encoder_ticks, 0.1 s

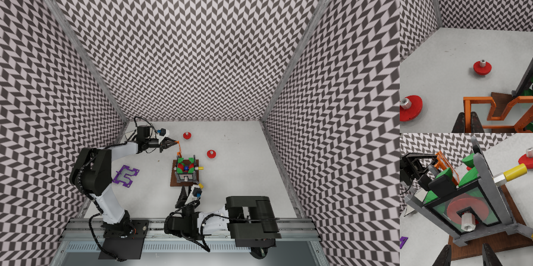R joints 90 105 43 9 76 83, 162 18 106, 97 15 -21, 2 -86 -51, 30. L joints -7 110 64 6 66 39, 411 100 154, 19 -95 -25, -98 -20 -1, 5. Camera -45 -55 799, 63 1 -77, 0 -100 -1
3074,3242,2539,2150,2909,2991,30,1969,3300,2774,2111,2798,2495,5

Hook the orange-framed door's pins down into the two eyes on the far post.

3074,3242,2539,2150,2909,2991,30,1970,3304,2772,2113,2795,2487,0
